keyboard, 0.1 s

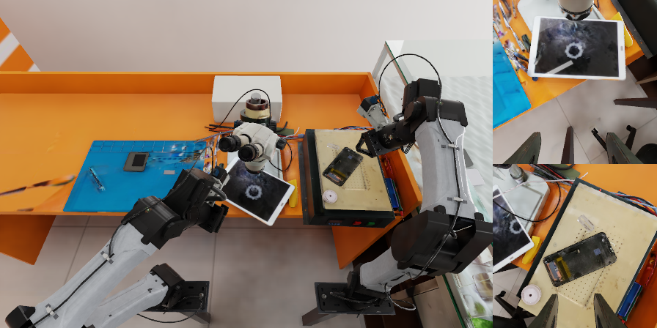R 326 583 463, -23 88 41, 91 5 41, 35. L -87 650 309, 31 81 49, 86 -1 -52, 61. Camera 841, -1 82 57, 100 1 0

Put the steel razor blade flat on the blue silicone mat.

R> f3 w3 q1 x1 L> d6 f3 s2 e1 x1
